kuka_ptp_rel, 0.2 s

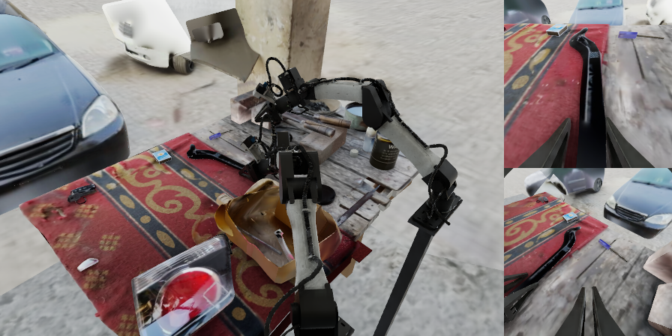R joints 4 151 138 -28 -34 -26, 656 -172 124, 59 60 -54, 71 -70 0, 9. L joints -41 157 125 -13 -44 -32, 560 -20 12, 83 20 -52, 20 -98 -5, 46. Camera -166 640 758, 58 -55 -60, -69 -73 0

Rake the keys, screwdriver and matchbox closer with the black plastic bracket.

R: GRIP(8.2)
L: PTP_REL {A1 -0.03, A2 0.13, A3 0.29, A4 -0.29, A5 -0.31, A6 -0.19}
L: GRIP(33.8)
